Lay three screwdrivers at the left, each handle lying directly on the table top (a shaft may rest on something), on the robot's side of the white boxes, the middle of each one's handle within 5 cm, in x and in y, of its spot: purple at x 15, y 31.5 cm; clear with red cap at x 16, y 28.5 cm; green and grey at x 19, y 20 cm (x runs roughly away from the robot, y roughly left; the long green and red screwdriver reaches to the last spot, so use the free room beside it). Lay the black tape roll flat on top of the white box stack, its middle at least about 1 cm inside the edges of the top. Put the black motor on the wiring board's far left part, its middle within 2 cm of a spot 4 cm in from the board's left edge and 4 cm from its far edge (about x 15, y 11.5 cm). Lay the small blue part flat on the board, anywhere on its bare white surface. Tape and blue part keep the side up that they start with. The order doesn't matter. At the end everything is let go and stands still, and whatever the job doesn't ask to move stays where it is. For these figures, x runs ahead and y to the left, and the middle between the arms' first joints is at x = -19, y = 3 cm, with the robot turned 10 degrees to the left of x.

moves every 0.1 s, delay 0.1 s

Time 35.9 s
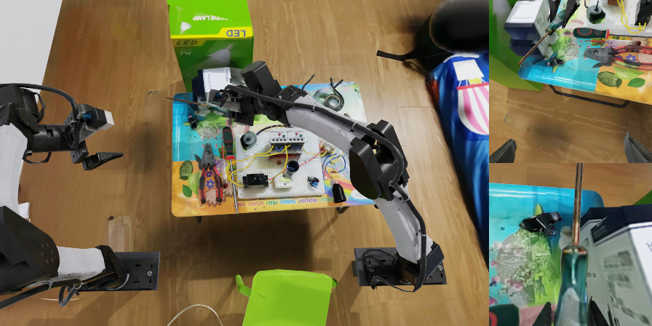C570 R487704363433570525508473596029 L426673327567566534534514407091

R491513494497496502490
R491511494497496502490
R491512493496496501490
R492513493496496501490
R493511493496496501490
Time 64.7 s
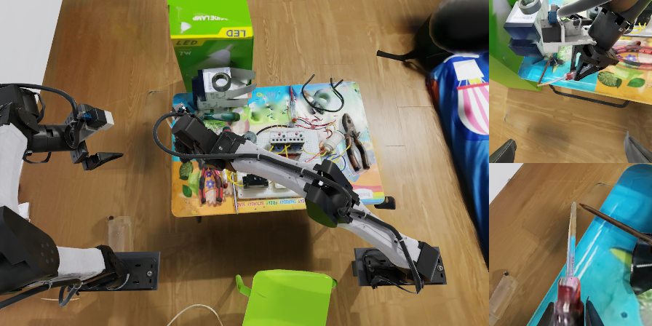C570 R456711341445571544577523560024 L426673327567566534534514407091

hold
hold
hold
R500501501500500500514
R501501501500500500511
R501501500500500500507
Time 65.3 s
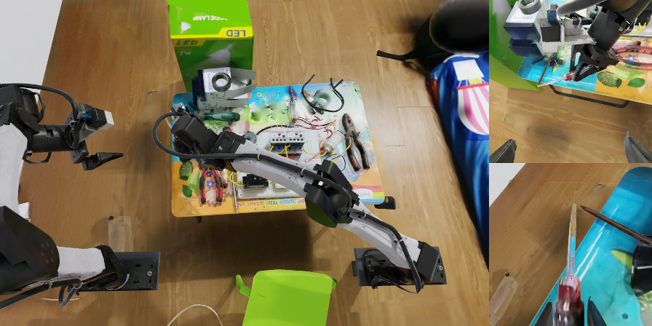C570 R456710341445571544577523560031 L426673327567566534534514407091

hold
hold
R501502500
R500489501501500501500
R499476501502500503500
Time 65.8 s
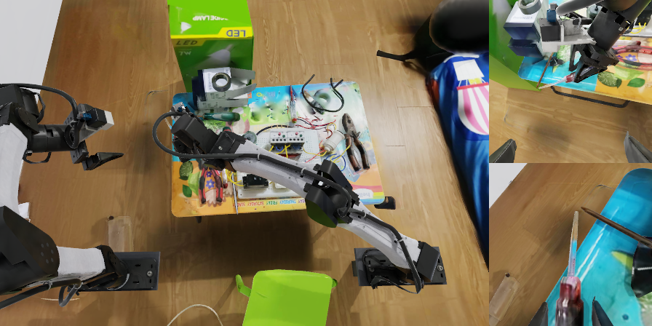C570 R456710341444570544577523560035 L426673327567566534534514407091

R499453502504500507500
R499431503506500510500
R519422503505503508500
R538419504504507505500
R556431504502510501500
R566445509501513499500
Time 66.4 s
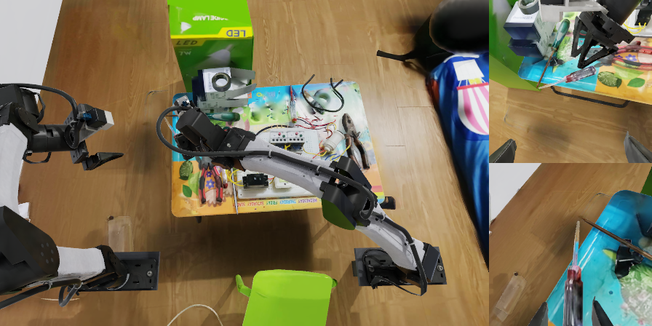C570 R461696338443568546576524560035 L426673327567566534534514407091

R573462519500517497500
R576471525499518496500
R575478530499518495500
R573479534500517495500
R571482537500517496500
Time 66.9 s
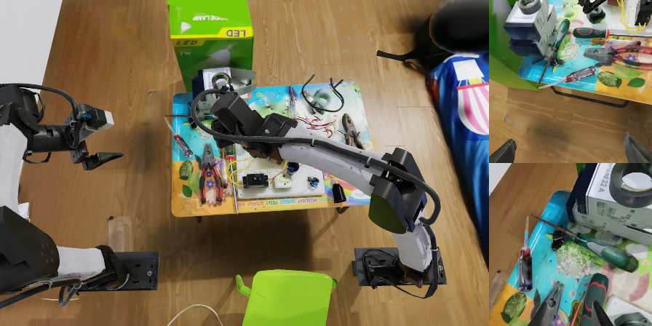C570 R488687344456574551587519546035 L426673327567566534534514407091

R570484538500517495500
R570486539500516495500
R569486538501515495500
R569491537501515494495
R568494535501514493495
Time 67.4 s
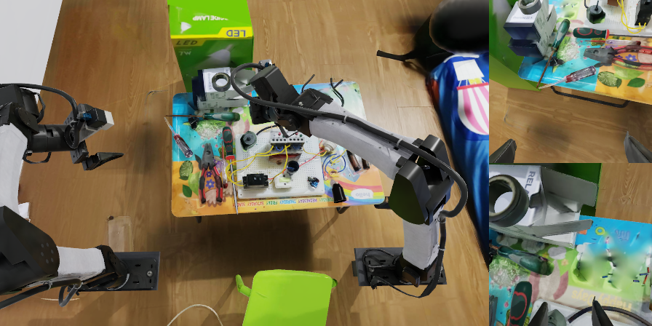C570 R514688359473579555595513527034 L426673327567566534534514407091

R563507530500514492500
R558519527500514491500
R545525519500512492500
R534529514500510492500
R525529507498507493500
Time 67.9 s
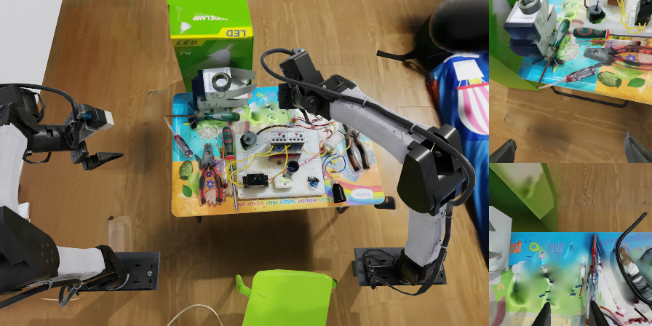C570 R534693371488581557599507512030 L426673327567566534534514407091

R521526504498506494500
R518518505499506495500
R517513505500505496500
R515510504500505497500
R514508503500505497500
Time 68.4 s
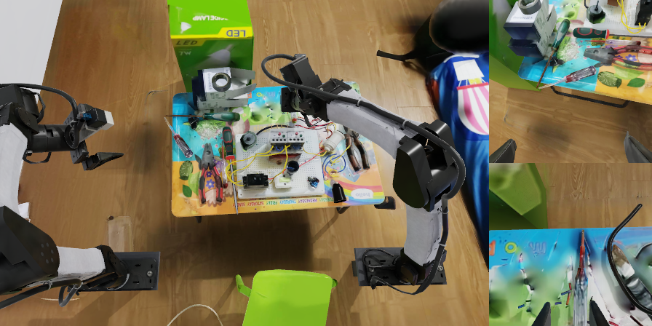C570 R537700372493582556600503509030 L426673327567566534534514407091

R513508503500504497500
R513507502500504497500
R513508502499504497500
R513507502499504497500
R511506502500504498500
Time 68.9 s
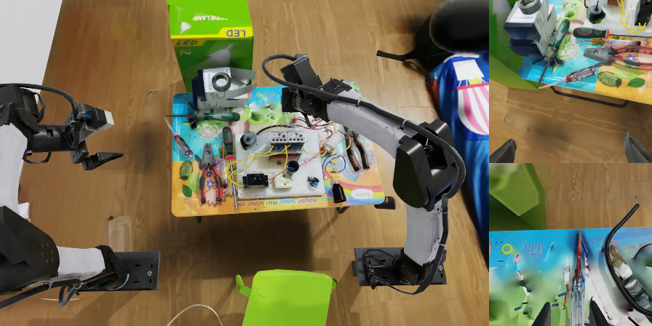C570 R538700372494582556600502508030 L426673327567566534534514407091

R507504500500503498500
R503502500
hold
hold
hold
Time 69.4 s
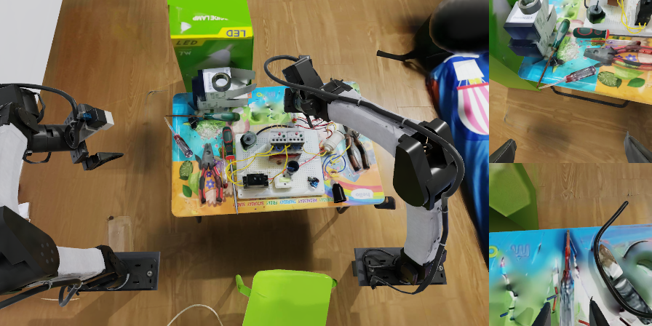C570 R540702373498583556600500505030 L426673327567566534534514407091

hold
R497507500
R497513500
R497513500
R498515498
R498514498
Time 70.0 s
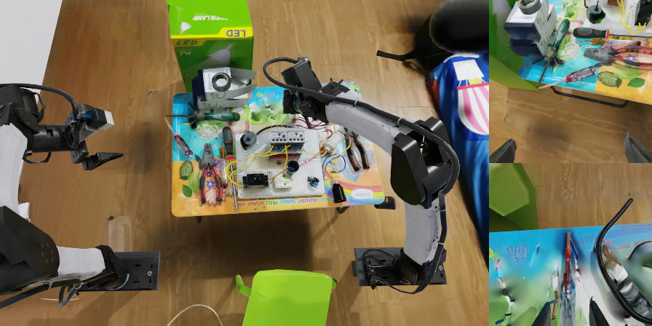C570 R540705373498582557600500504030 L426673327567566534534514407091

R498514498
R499512497
R499511497
R498510498
R498510498
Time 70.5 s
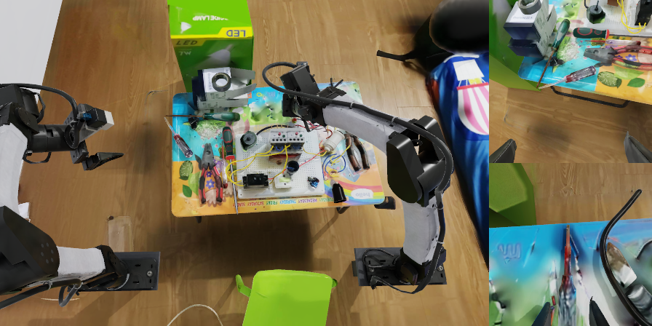C570 R540709373498582557600500504030 L426673327567566534534514407091

R498512498
R498510497
R499506497
R498503497
R498501498
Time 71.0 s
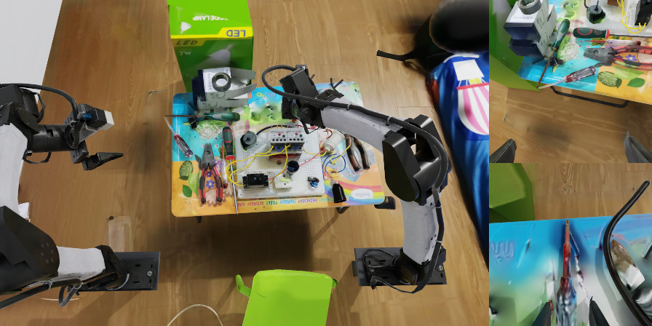C570 R540712373498583556600500504030 L426673327567566534534514407091

R498501499
R498501499
R498501498
R498501498
hold
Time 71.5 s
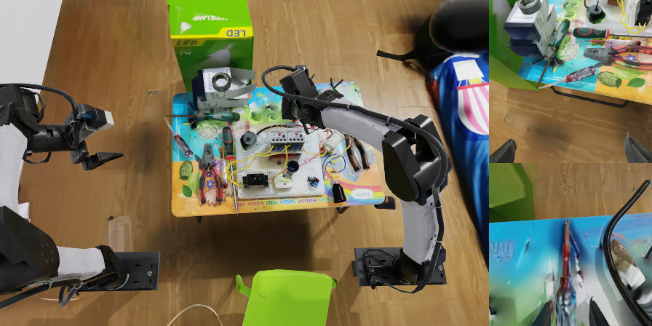C570 R540712373498583556600500504030 L426673327567566534534514407091

hold
hold
R500500500500500500477
R500500500500500500477
R500500500500500500491
R500500500500500500492
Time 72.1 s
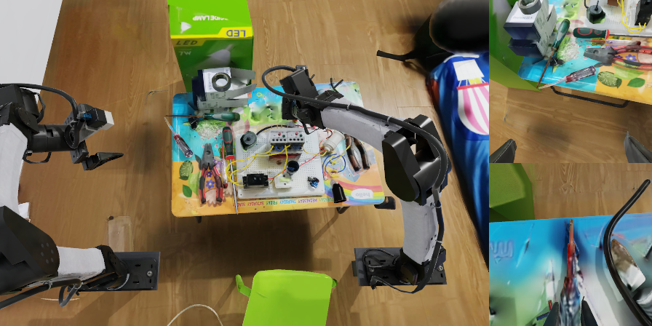C570 R540712373498583556600500504017 L426673327567566534534514407091

R500500500500500500492
R499488502502500502490
R498476503504500503490
R497457505507500506490
R495438506510500508490
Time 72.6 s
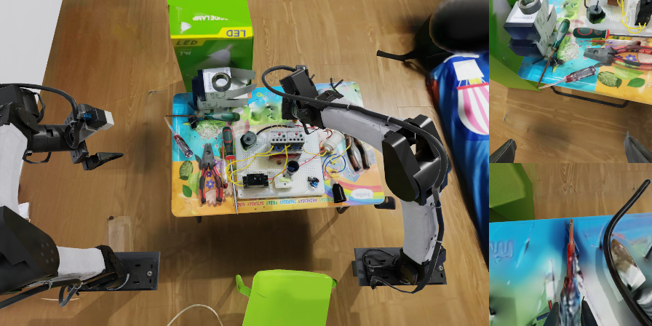C570 R540712373498582557600500504017 L426673327567566534534514407091

R494430507512500509490
R495432506512500509490
R497451504508500507490
R498467502505500504490
R498476502504500503490
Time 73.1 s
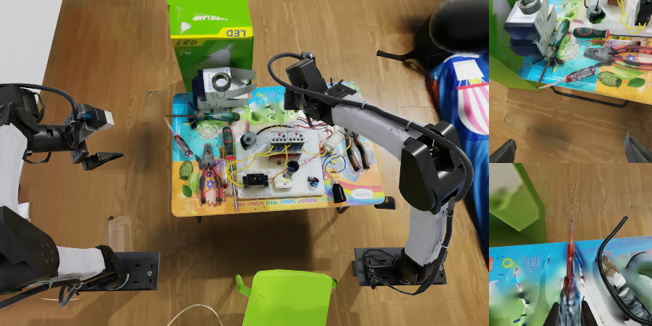C570 R539698375493577564600506504017 L426673327567566534534514407091

R498477502504500503490
R498477502504500503490
R498477502504500503490
R498478502504500503490
R499482502503500503490
R499489501
R499497501
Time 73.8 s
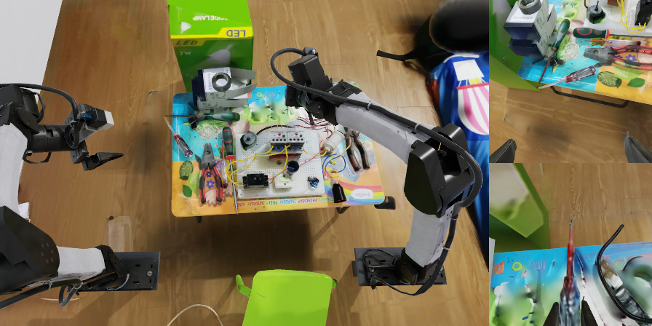C570 R539692375491575566600508504017 L426673327567566534534514407091

hold
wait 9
R491491495500498501490
R484482490500496501490
R470472482500492502490
R456464474501489504490
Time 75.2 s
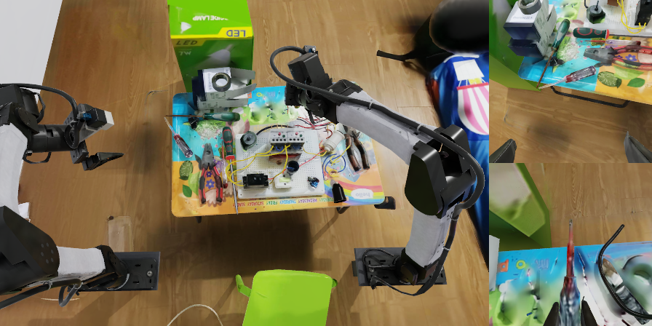C570 R537690374490576565600508506016 L426673327567566534534514407091

R452467471502488505490
R455473472502490505490
R462483473501491503490
R476491482501495502490
R475494482500495502490
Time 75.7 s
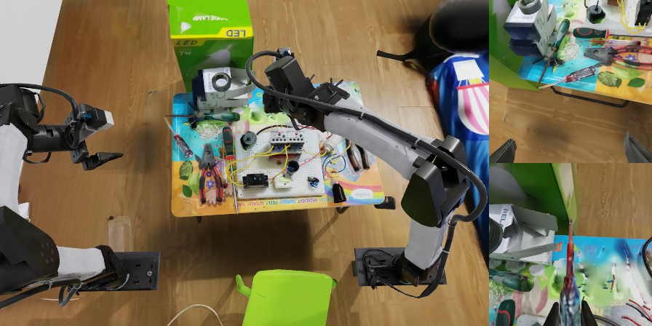C570 R520681363478574563597512520016 L426673327567566534534514407091

R472494480500494502490
R464494476500493502490
R473499480500494501490
R473504481499494501490
R471508480499494500490
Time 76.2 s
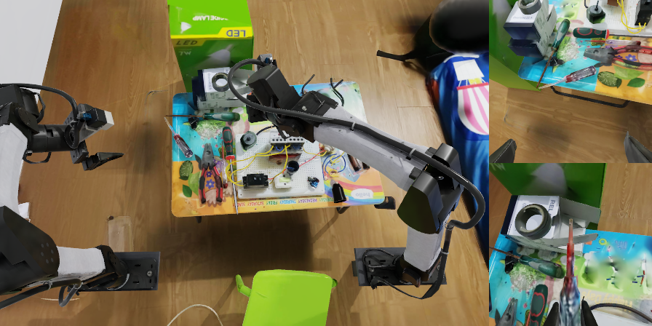C570 R508677355470572562595515528016 L426673327567566534534514407091

R464508476499493500490
R471512481498495499490
R472520482497495498490
R470523483497494498490
R464522479498493498490
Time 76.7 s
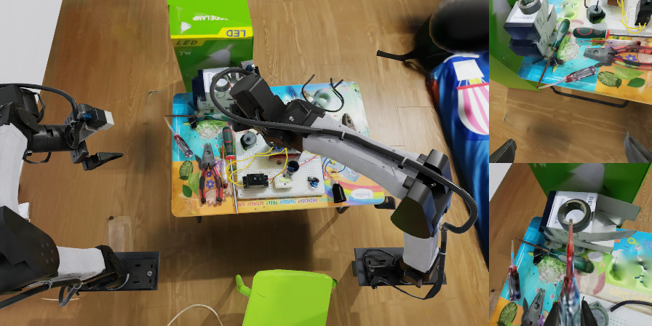C570 R497674348462570560592518536016 L426673327567566534534514407091

R472521481498494498490
R471526486498493498490
R468531493498492498490
R461537494498491498490
R461545496498489498490
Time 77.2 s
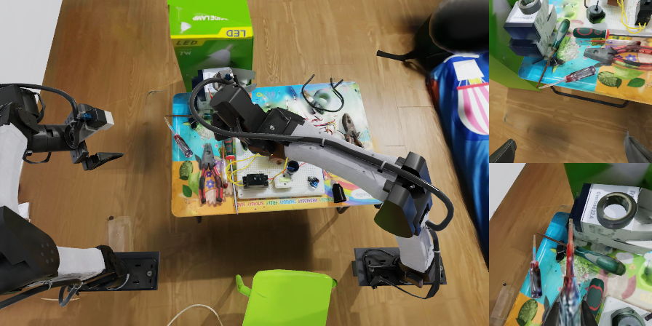C570 R485676344456569557588521543016 L426673327567566534534514407091

R463548500499488498490
R466549505499488497490
R478540503499491496490
R479540505499491497490
R478540509500491498490
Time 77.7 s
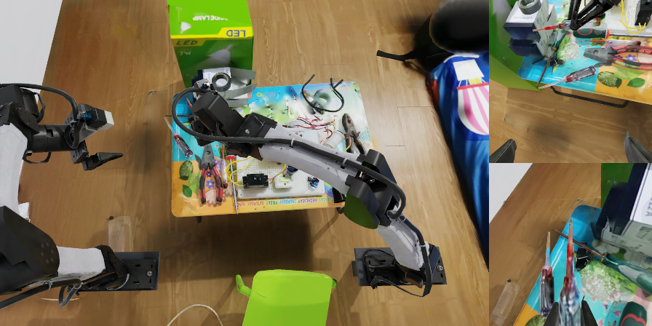C570 R472688345449569551583523551016 L426673327567566534534514407091

R475543510500490499490
R483543505499492496490
R489543505499494496490
R492537506500495496490
R493535507500496497490
